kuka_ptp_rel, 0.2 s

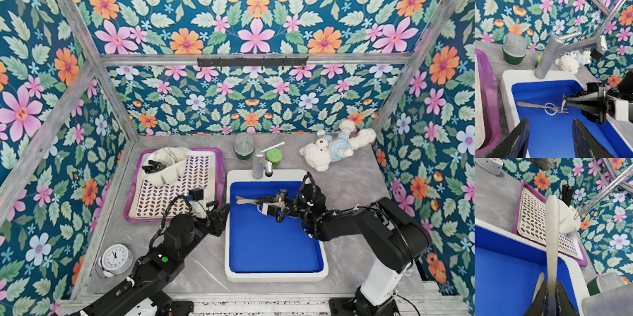R joints 29 102 34 55 -40 -50, 317 -6 122, 34 92 -19, 74 -14 65, 9. L joints -35 48 18 18 1 -25, 263 117 195, 79 -58 -21, -46 -78 42, 45. Camera -109 70 892, 63 0 -78, -1 -100 -1

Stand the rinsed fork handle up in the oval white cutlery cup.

R: PTP_REL {A1 -0.14, A2 0.02, A3 0.13, A4 -0.60, A5 -0.39, A6 -0.22}
R: GRIP(0.0)
L: PTP_REL {A1 -2.11, A2 4.66, A3 -0.85, A4 7.64, A5 -0.52, A6 0.77}
L: GRIP(45.8)
